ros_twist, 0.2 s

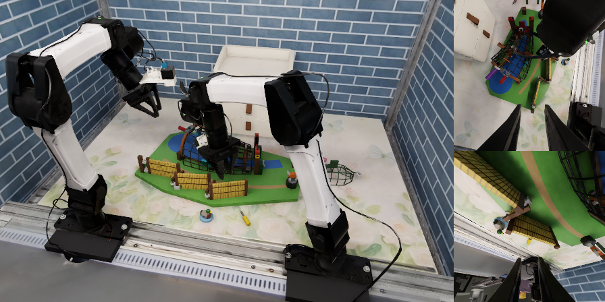R 168 -21 122, -15 -21 -97, 77 -64 2, 25. L 251 196 249, 7 -49 -87, -99 -16 1, 37. Camera -467 -153 704, 77 15 -62, 20 -98 0

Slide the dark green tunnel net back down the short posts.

right_twist: {linear: {x: 0.158, y: -0.123, z: 0.026}, angular: {x: 0.04, y: -0.01, z: -1.23}}
right_gripper: {position: 0.024}
left_twist: {linear: {x: 0.000, y: 0.000, z: 0.000}, angular: {x: 0.00, y: 0.00, z: 0.00}}
left_gripper: {position: 0.037}
